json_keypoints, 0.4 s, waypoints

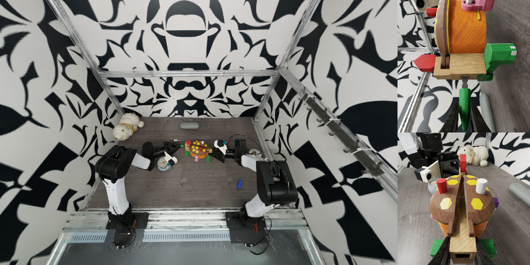R 338 -141 122, 27 92 -28, 96 -28 0, 26. L 389 64 113, 37 -93 -2, -2 2 -100, 13. Camera -54 -57 801, 63 -1 -78, -1 -100 1
{"right": {"points": [306.0, -251.5, 154.9, 315.8, -134.2, 121.9, 359.9, -146.9, 121.9]}, "left": {"points": [344.7, 175.7, 115.8, 389.2, 64.7, 96.7, 389.8, 64.2, 129.7]}}

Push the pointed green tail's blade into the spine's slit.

{"right": {"points": [305.8, -249.7, 155.9, 324.4, -135.2, 123.7, 343.8, -140.2, 123.5]}, "left": {"points": [346.6, 175.2, 117.4, 384.7, 61.6, 106.1, 385.0, 61.4, 126.1]}}
